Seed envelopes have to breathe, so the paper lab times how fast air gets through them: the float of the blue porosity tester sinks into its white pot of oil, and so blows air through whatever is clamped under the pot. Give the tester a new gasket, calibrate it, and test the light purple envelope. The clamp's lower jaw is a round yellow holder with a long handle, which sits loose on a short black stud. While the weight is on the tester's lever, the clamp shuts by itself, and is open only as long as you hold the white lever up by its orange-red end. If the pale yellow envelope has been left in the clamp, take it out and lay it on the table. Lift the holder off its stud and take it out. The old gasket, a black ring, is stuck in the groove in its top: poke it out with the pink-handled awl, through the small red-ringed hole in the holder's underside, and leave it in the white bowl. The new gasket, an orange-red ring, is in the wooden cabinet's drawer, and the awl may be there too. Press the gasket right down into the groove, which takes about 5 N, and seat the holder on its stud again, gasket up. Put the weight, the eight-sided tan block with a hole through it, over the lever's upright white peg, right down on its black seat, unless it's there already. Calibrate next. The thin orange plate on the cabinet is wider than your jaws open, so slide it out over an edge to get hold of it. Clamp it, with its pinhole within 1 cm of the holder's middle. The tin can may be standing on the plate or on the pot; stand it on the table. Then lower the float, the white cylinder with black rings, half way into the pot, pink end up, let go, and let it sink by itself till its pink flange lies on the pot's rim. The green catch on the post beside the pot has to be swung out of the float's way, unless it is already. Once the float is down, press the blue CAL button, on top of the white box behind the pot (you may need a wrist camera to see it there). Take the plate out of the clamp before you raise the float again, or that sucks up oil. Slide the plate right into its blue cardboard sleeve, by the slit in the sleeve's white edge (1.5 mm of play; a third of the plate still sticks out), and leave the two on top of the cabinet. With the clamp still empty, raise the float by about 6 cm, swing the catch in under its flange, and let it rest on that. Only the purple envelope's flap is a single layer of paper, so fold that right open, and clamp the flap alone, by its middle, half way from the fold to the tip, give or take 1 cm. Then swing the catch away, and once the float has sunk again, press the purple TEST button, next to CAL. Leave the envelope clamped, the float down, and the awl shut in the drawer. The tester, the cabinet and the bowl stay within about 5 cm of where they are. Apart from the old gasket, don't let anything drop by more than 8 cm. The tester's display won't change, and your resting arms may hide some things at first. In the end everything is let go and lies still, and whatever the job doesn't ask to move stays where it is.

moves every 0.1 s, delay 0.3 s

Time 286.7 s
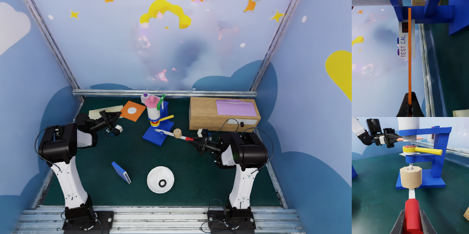C551 R524696372411512544545507589020 L430682406577501564498600500003

L490502503
L493502503
L495502502
L496502502
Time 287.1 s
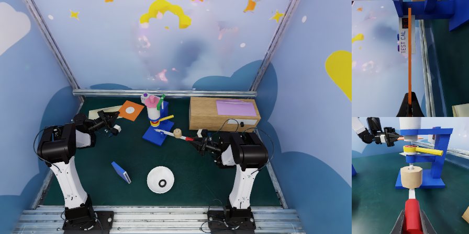C551 R524696372411512544545504589020 L427682406576501565498600501003

L496503502
L496502502
L496502502
L497502502
L498501502
hold
